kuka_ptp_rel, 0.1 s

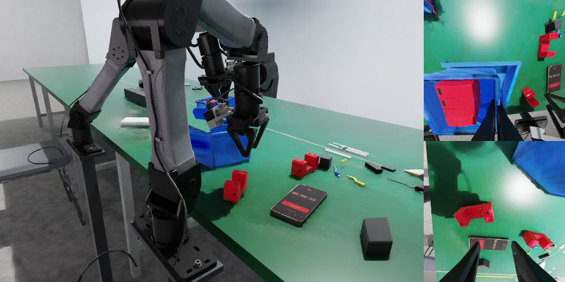R joints 16 85 66 -66 4 -98, 258 -241 107, 8 -3 -100, 91 40 6, 53. L joints -49 131 140 -85 -3 -51, 329 -49 174, 21 -13 -97, 3 -99 14, 3. Camera -200 -702 361, 56 75 -35, 80 -60 0

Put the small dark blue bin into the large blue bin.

R: PTP_REL {A1 0.14, A2 0.47, A3 -0.11, A4 0.26, A5 -0.06, A6 -1.20}
R: GRIP(52.4)
L: PTP_REL {A1 0.00, A2 -0.42, A3 -0.61, A4 0.53, A5 -0.02, A6 -0.06}
L: GRIP(0.0)
